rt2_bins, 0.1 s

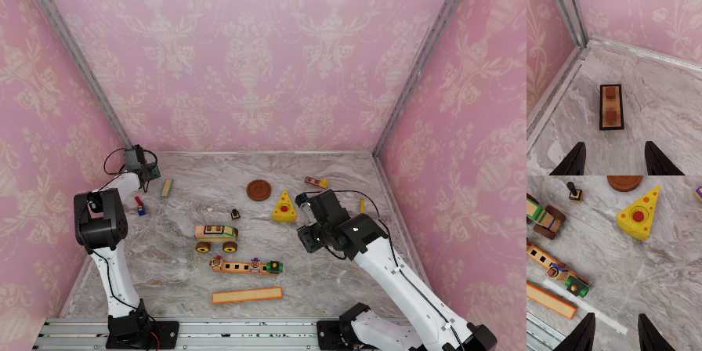R 226 -177 200, 43 25 -87, 49 -87 0, 42. L 581 440 73, 70 27 -66, 36 -93 0, 55. Camera -114 -57 872, 64 1 -77, 0 -100 -1

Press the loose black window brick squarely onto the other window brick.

0 128 128 128 128 128 128 138 128 128 127 128 128 128 102
